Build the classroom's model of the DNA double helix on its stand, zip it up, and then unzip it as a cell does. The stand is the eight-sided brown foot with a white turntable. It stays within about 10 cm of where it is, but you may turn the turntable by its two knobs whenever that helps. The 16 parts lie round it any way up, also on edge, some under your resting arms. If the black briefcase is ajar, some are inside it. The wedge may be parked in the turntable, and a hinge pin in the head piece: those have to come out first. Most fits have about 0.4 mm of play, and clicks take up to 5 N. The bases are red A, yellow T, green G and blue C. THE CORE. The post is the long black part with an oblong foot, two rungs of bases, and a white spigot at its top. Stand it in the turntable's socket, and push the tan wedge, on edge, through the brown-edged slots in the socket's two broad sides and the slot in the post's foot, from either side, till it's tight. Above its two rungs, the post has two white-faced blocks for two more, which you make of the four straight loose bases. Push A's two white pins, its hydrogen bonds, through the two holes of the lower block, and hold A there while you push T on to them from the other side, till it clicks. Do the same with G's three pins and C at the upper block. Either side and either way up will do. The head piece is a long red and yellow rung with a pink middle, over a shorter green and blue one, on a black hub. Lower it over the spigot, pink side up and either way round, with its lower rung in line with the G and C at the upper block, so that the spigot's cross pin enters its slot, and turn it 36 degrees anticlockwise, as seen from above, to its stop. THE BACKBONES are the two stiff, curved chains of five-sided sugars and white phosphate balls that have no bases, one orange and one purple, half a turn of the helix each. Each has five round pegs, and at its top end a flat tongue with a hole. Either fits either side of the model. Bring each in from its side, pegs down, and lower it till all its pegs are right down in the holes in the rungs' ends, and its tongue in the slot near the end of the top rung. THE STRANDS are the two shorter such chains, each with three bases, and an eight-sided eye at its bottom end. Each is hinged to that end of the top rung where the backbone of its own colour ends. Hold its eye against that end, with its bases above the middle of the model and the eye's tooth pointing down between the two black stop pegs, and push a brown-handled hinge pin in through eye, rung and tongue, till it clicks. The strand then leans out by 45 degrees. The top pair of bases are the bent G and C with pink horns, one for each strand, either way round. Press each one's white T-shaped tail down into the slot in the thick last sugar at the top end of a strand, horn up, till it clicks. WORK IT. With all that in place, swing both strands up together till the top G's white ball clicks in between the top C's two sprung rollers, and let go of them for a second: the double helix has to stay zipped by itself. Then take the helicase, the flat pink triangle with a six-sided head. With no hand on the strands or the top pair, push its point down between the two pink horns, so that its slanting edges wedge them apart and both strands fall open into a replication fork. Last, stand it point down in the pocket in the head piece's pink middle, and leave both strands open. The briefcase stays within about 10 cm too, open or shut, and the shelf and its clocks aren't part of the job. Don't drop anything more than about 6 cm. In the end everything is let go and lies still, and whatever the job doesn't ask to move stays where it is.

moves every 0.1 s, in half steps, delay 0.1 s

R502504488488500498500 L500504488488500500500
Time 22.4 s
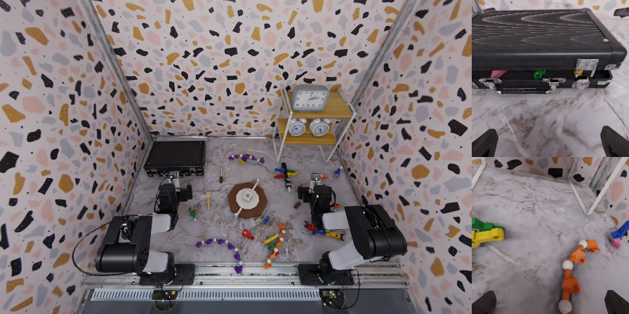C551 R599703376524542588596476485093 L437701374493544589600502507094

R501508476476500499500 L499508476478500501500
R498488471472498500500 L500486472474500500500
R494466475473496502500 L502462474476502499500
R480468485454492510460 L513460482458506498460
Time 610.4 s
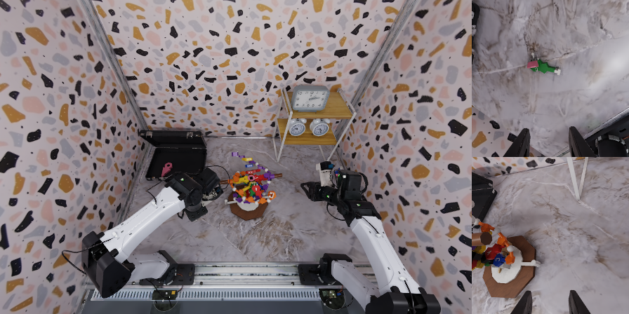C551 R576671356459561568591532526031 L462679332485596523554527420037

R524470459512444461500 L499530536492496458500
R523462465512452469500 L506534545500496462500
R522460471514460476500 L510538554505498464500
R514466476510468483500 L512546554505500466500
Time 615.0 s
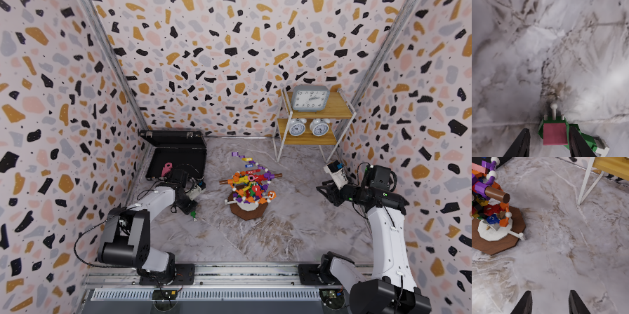C551 R585661349455565561581501558031 L454714349517596520574501432037

hold
hold
hold
hold
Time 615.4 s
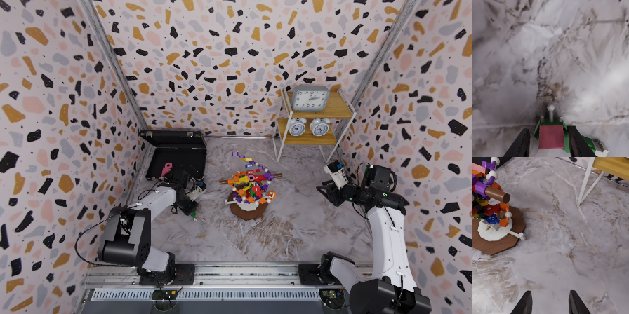C551 R585661349455565561581501558031 L454715349517597520574501432037

L498500500500500502463
L500500500500500502463
L500500500500500500482
L500500500500500500482
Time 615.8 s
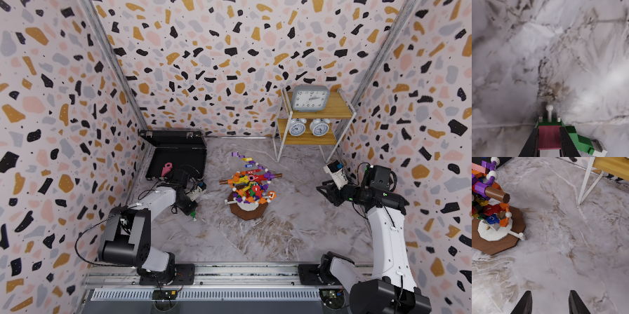C551 R585661349455565561581501558031 L454715349516597520574501433019

L500500500500500500482
L499486492496500501490
L497474481492500501490
L497458490496500501490
L500442502
L502434514506500499490
L504432517508500497490
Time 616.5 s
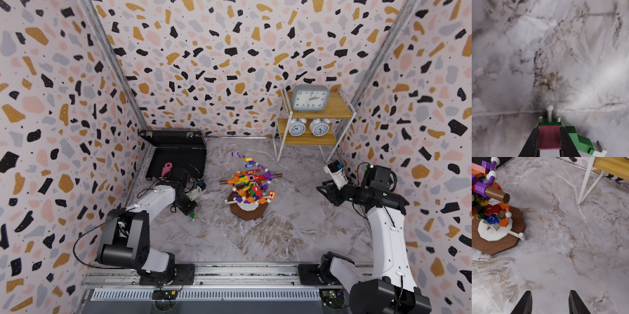C551 R585661349455565561581501558031 L454710348515597517574500433019

L501452508506500499490
L500468500
L500480498
L500484502
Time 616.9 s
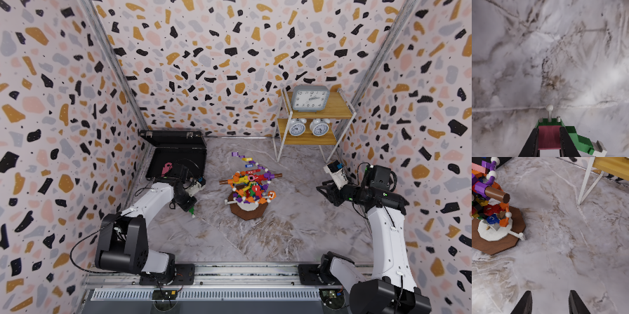C551 R585661349455565561581501558031 L454705349515597519574502432019

L501482504
L501482506
L501484508
L501488506
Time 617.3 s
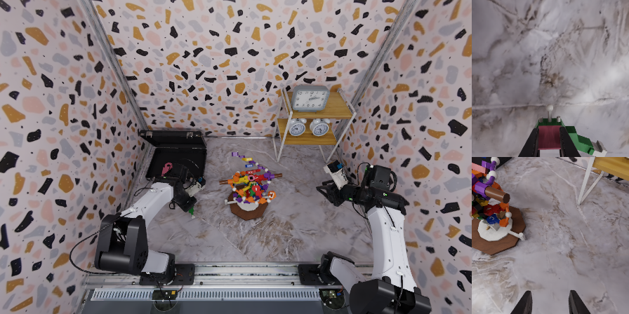C551 R585661349455565561581501558031 L454704349515597519574502432019

L501494504
hold
hold
hold
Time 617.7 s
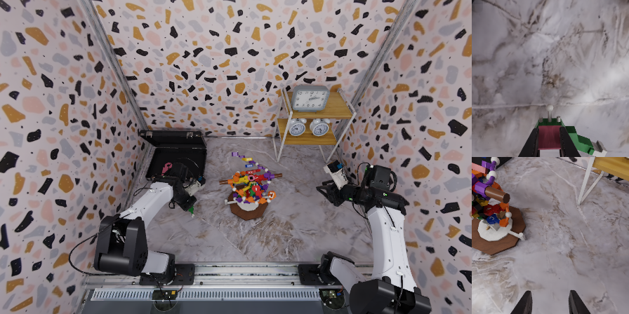C551 R585661349455565561581501558031 L454703349515597520574502432019

hold
L510502485494484499490
L520506471490470501490
L527506468490472501490
L521508469490478503490
L512514469489480505490
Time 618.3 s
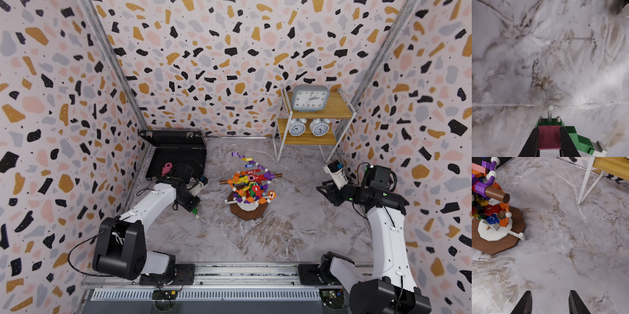C551 R585661349455565561581501558031 L458702347515597519579500439019

L509516469489480505490
L509516465489480505490
L508516461491478507490
L510516459491480507490
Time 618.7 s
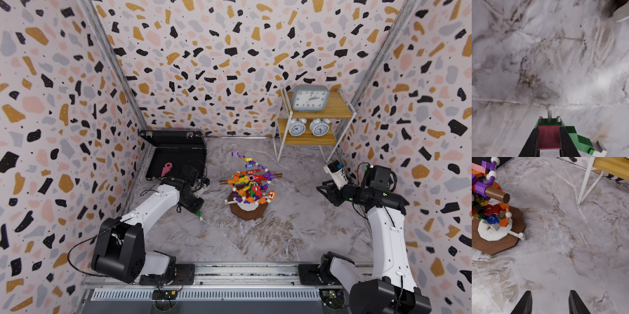C551 R585661349455565561581501558031 L462702344513598517584498445019

L512516459491480507490
L507516467491484507490
L504516470493486507490
L500516474493488507490
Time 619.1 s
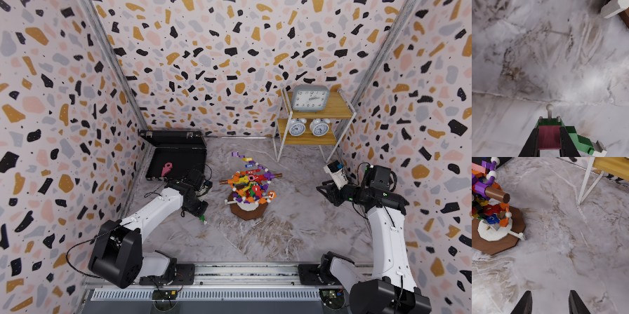C551 R585661349455565561581501558031 L466703339512598515588497452019

L498516473495488505490
L498516473495488505490
L498516473495488507490
L499514476495488507490
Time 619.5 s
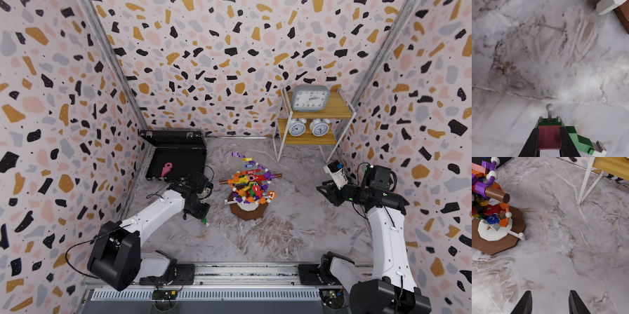C551 R585661349455565561581501558031 L467703337511598515589497455019

L496516475493486507490
L494516473495484509490
L495516467495480509490
L497516463495480509490
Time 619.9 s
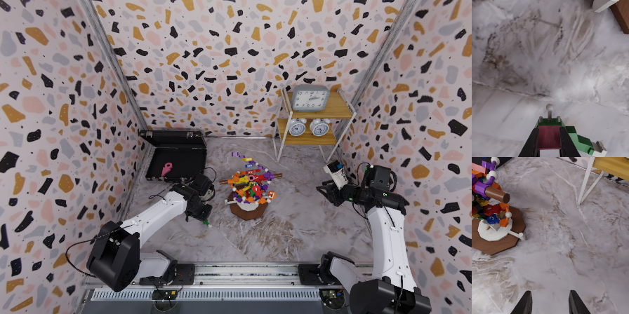C551 R585661349455565561581501558031 L469703335510599514592497461019

L495516463495480509490
L495516465497480510490
L493516465496480512490
L489516466496468512490
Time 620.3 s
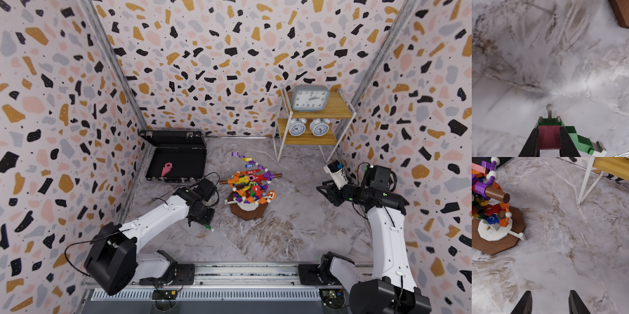C551 R585661349455565561581501558031 L472703330507599514595497468019

L483514467498456514490
L503514454506430513490
L527510441514408512490
L573510454519414509490
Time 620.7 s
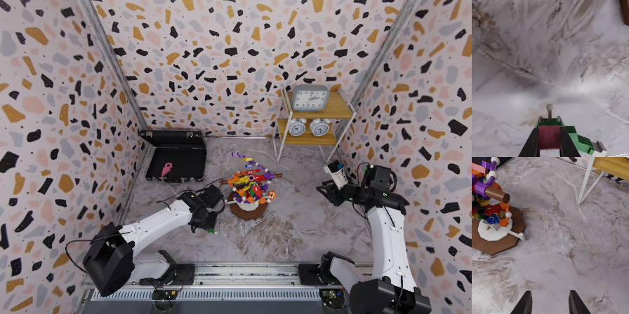C551 R585661349455565561581501558031 L477703322502599516599500490019

L604510483521422505490
L611512500520440503490
L607514499520456499490
L555530498516474502490
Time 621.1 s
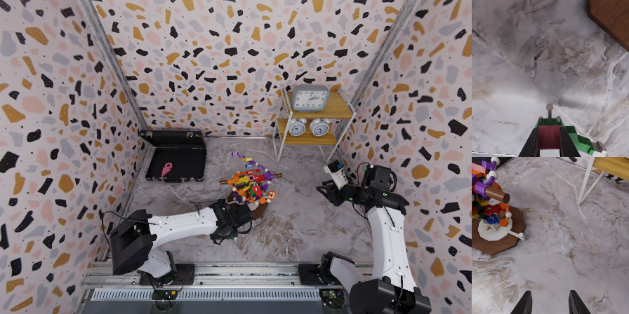C551 R585661349455565561581501558031 L494705317496598520599501514019

L512548502509486505490
L485542508507492509490
L478532509506494511490
L482522510506496511490
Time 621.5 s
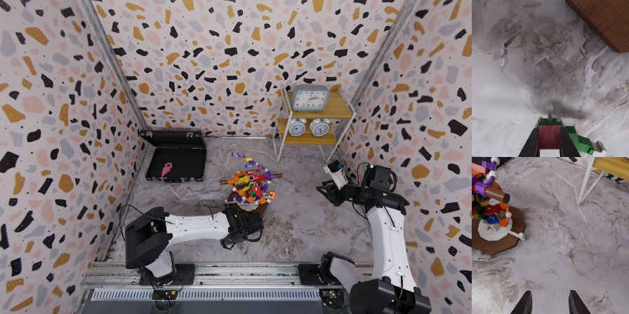C551 R585661349455565561581501558031 L501708315497597523598498520019

L480518509505498511490
L478518509505498511490
L479518507505500511490
L479516505505500511490
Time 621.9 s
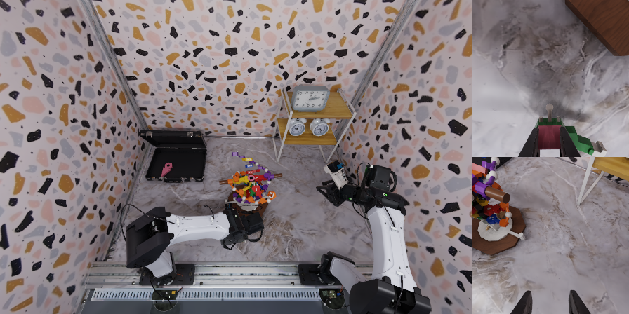C551 R585661349455565561581501558031 L501709316496597524598498521019

L485510504503500508490
L492504503
L496502501
hold
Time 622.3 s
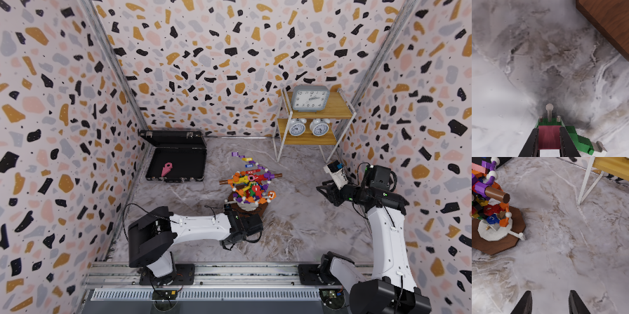C551 R585661349455565561581501558031 L499711317493596526598502521019

hold
hold
L498506500502500500490
L498512500504498501490
L500512502
